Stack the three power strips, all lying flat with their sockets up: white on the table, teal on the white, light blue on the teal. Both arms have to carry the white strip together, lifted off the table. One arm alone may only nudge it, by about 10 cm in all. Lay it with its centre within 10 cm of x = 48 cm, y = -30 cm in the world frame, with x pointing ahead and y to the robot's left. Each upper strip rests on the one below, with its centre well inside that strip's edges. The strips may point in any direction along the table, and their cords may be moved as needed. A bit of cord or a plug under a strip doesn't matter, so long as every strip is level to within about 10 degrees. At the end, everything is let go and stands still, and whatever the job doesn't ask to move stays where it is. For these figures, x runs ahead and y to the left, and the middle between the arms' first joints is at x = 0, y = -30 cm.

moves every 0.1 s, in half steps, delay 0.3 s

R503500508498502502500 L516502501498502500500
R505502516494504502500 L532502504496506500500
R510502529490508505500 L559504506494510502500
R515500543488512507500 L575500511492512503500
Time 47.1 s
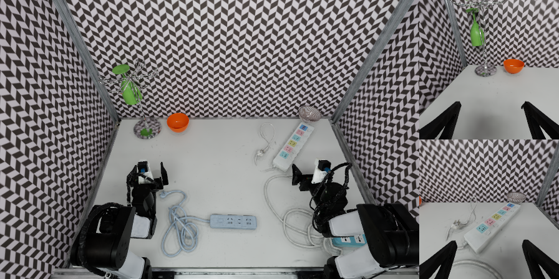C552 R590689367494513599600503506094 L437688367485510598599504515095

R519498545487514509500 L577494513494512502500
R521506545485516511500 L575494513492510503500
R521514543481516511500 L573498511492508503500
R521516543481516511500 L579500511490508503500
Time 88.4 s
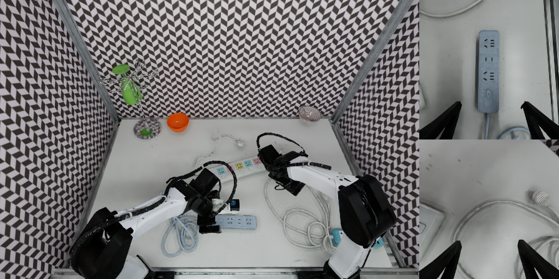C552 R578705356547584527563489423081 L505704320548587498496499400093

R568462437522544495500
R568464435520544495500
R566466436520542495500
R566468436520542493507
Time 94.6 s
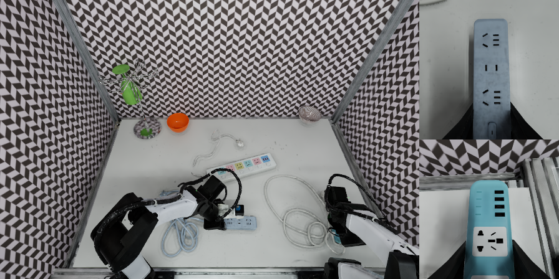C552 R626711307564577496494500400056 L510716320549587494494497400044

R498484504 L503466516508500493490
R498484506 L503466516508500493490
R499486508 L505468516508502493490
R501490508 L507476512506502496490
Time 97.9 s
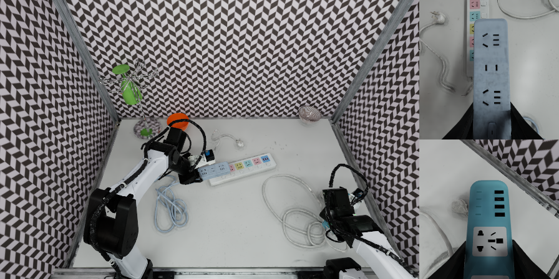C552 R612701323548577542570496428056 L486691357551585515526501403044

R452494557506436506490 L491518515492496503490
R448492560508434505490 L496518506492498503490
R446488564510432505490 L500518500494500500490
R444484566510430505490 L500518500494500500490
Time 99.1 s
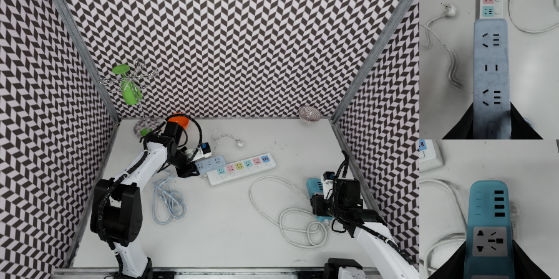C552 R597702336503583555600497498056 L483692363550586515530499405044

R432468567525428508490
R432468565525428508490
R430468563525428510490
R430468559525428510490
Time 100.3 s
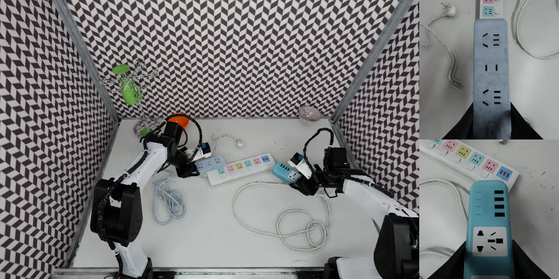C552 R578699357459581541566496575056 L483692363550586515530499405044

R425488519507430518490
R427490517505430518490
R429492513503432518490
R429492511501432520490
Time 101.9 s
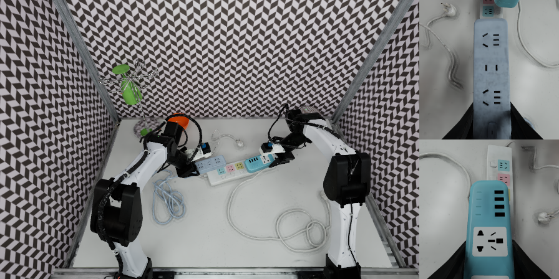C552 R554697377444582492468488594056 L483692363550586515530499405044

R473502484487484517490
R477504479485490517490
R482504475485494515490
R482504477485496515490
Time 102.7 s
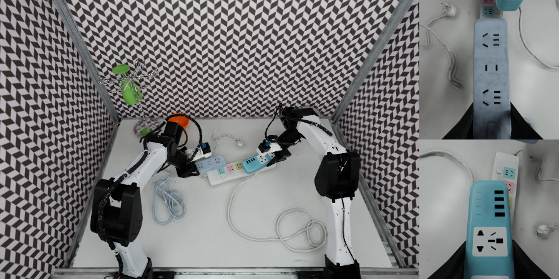C552 R551697377445582484457489590056 L483692363550586515530499405044

R486494493495500512490
R490492497497502510490
R494496496496502506490
hold
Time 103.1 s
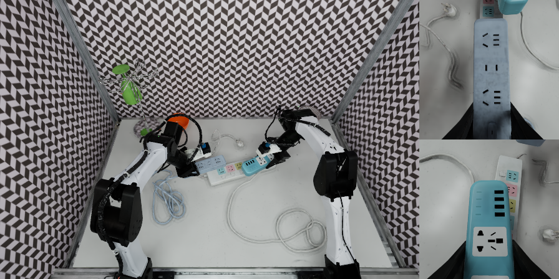C552 R550698376442579480456491589056 L483692363550586515530499405044

hold
hold
R502504500
R504504500
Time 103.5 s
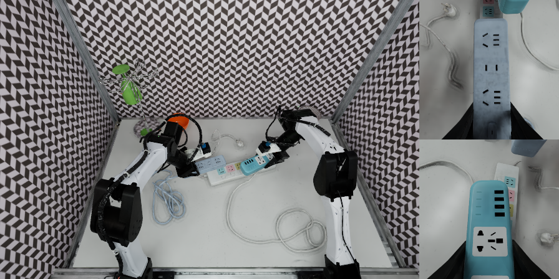C552 R549697375439577479457490590056 L483692363550586515530499405044

R502502500
R502502500
hold
R504502500
hold
R492508505498504498490
R482514507496508496490
R463528518490516497490
R440538528488524495490
R432546535490526495490
R434540540494526496490
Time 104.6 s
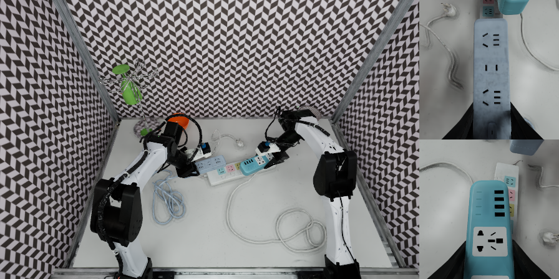C552 R548698375439576479459493591056 L483692363550586515530499405044

R454530539502520500490
R474526536506516502490
R486516531508510503490
R490514525508506503490
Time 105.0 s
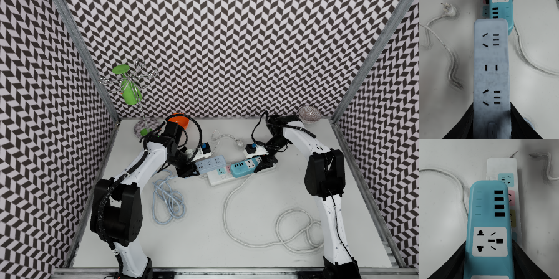C552 R539707376440577476468505595056 L483692363550586515530499405044

R493510522510502501490
R493510520510502501490
R495510518510500501490
R495510518510500501490
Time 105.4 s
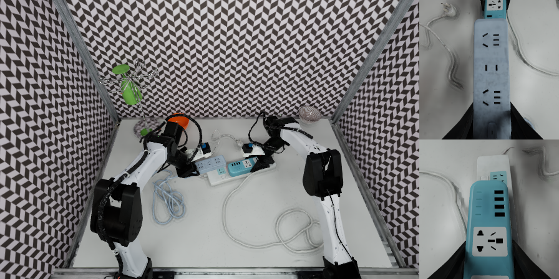C552 R538709378439576479473506596056 L483692363550586515530499405044

R495510518510500501490
R495510518510500501490
R497510516508500499535
R499508512506500500535
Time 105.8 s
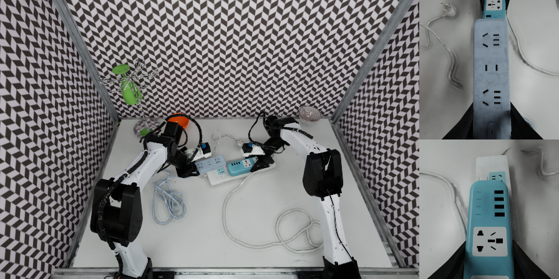C552 R537709378439576479474505596056 L483692363550586515530499405044

R501508510506500498529
R502506504
R502504500
hold
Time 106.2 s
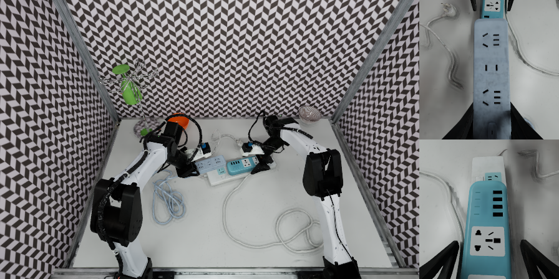C552 R537710380437576482474502597089 L483692363550586515530499405044

hold
R506492500
R508482499
R516460503
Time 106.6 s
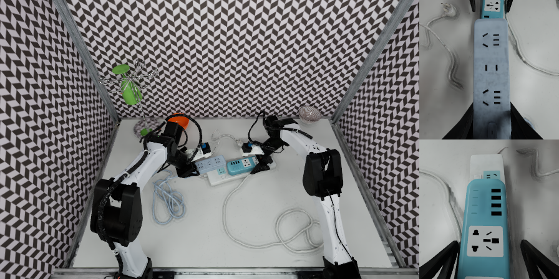C552 R537711381438576483474501597089 L483692363550586515530499405044

R526438506
R544426505500504502500 L509500507
R564428496498506502500 L515500513
R557452488494506500500 L515500513
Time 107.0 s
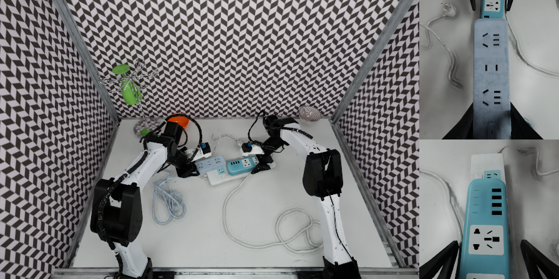C552 R537709381439577483474501597089 L483692363550586515530499405044

R565446486498510502500 L528500528
R569438481502512504500 L545502537500502502490
R569434479506512506500 L551502541
R575428487510514505500 L555504543
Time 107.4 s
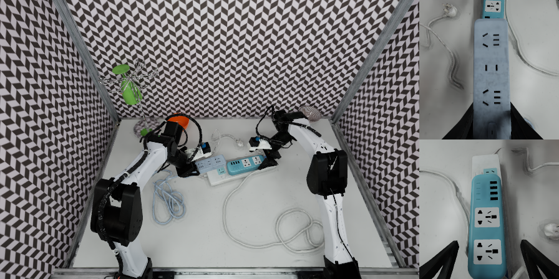C552 R545704382438577483478504598089 L483692364550585515531499405044

R582432495512516507500 L551506543
R578440495512516507500 L549506545498500504490
R550450497512510507500 L532508530
R538452496512506507500 L530510524
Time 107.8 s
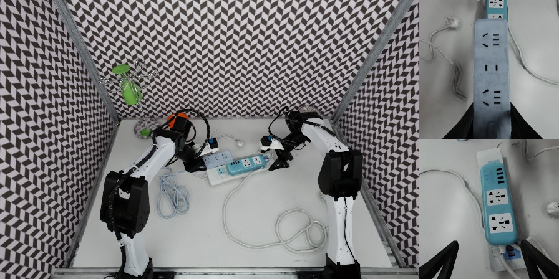C552 R556700379437577486486507599089 L491692370551585514528499404044

R534452498512506507500 L525510520
R532450494512506507500 L530508526
R532450496512506507500 L530510524
R532448498512506507500 L525510520
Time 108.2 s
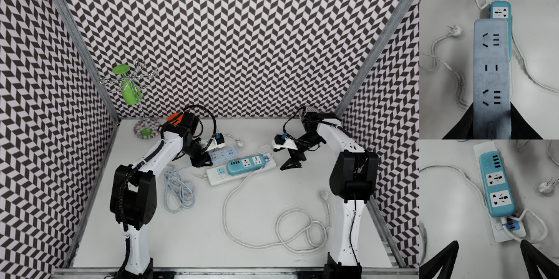C552 R567698378436577491494506600089 L496692374551585514528499404044

R522452499512504507500 L519510517
R516454495511504507500 L517510517
R514454493509502507500 L517510517
R514452495511504507500 L517512517
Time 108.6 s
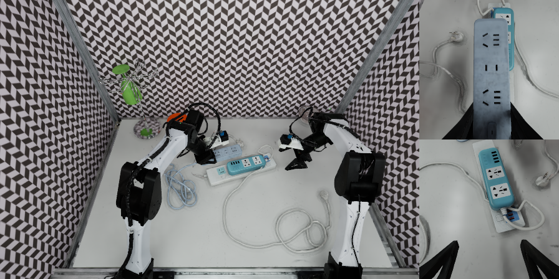C552 R572697378436577494497505600089 L500692377551585513528498404044

R516452495511504507500 L519512517
R512452493509502507500 L515512513
R506454496511502507500 L513510511
R500456494508500505500 L509510507
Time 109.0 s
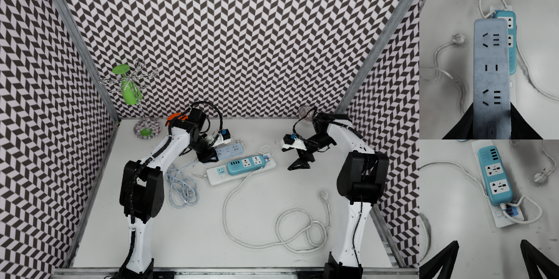C552 R575697377436576496499505600089 L502692379551585513528498404044

R498456494508500505500 L507510508
R498456496508500505500 L507510508
R498456496508500505500 L507510508
R498460494506500506500 L507510508
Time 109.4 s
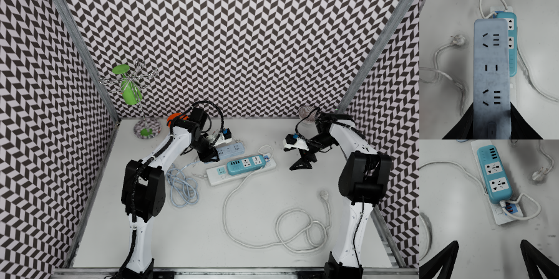C552 R576696377435576497500505600089 L503692379551585513528498404044

R500474496504500504500 L504508504
R500488498 L500504502
hold
hold
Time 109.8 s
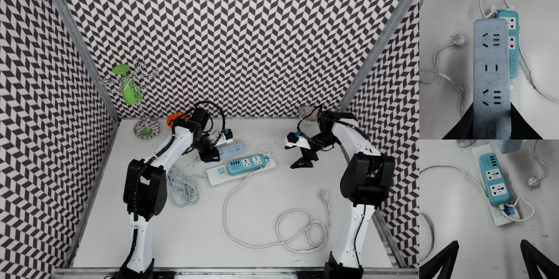C552 R576691377434575499500501600089 L504693380550586513528498404044

R500504504
R500504504
R500504504
R500504502
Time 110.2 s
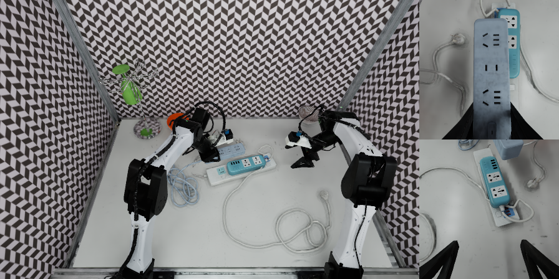C552 R576690376434575499500501600089 L503693380549586513529499404044

R500506502
R500506502
R500504502
R500504502
R500504502 L512500499
R500506502 L524502498
R500506500 L552508495
R500506500 L576514493
R500506500 L564514498
R500506500 L566516498502496498490
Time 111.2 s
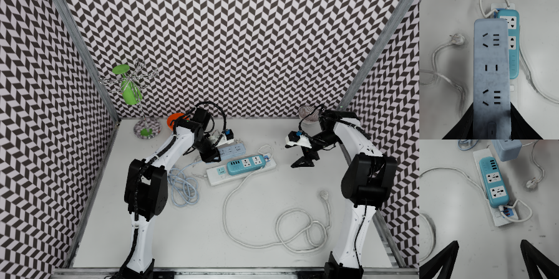C552 R576690377434575500500501600089 L505693379549586513529498404044

R500506500 L566514502502492500490
R500506500 L559508508504490500490
R500506500 L561514508504492498490
R502504500 L560520504504494498490
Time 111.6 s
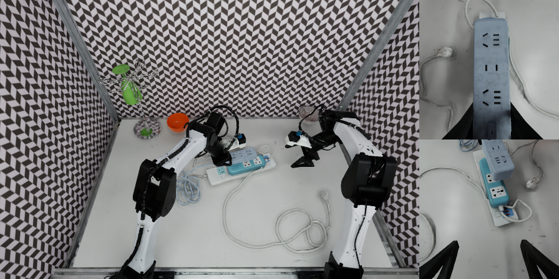C552 R576690377434575500500501600089 L516696376549587511527497404044

R500504500 L543528507504494498490
L529534510504494498490
L515528511504494498490
L507530510
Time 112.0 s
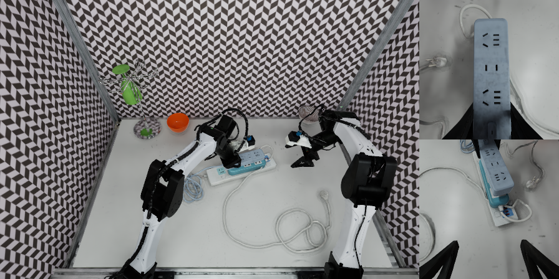C552 R576690377434575500500501600089 L525699376548587513529498404044

L502526506
L502522504
L502518504
L502518502
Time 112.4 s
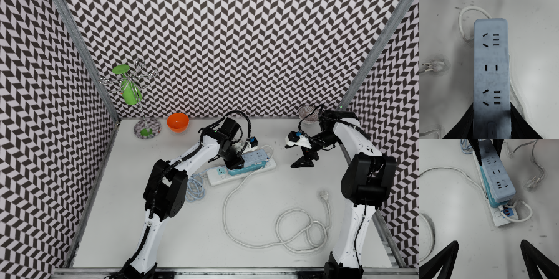C552 R576690377434575499500501600089 L527701376549586515531499405044

L502518502
L502516500
L502510500500500502540
L502504500500500500540
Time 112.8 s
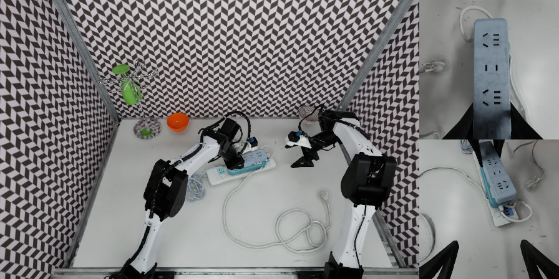C552 R576690377434575499500501600089 L527702377549586515531499405044

L502500498500502500540
L498502496498500502514
L496504494498500502509
L496504494
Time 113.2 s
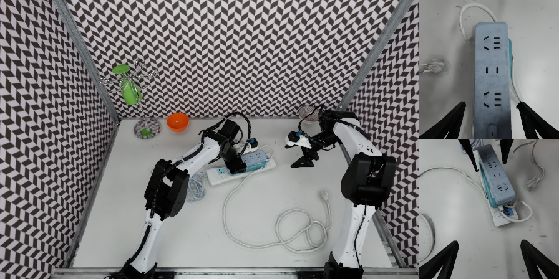C552 R576690377434575499500501600089 L528703378549585516531500405083

L496504494
L496502494
L496502496
L494492494
